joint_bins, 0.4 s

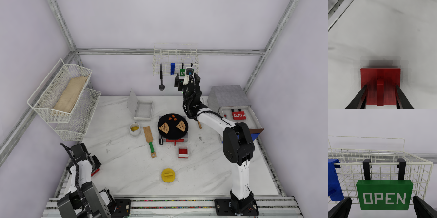R joints 28 120 97 33 27 -6, 589 -79 346, 99 1 15, 1 -100 3, 91. L joints 34 64 28 -34 -4 -11, 179 434 32, 24 24 -94, 71 -71 0, 37. Camera -126 54 890, 65 -1 -76, 0 -100 1

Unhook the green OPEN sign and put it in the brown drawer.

128 128 128 128 128 128 254 128 128 128 128 128 128 101
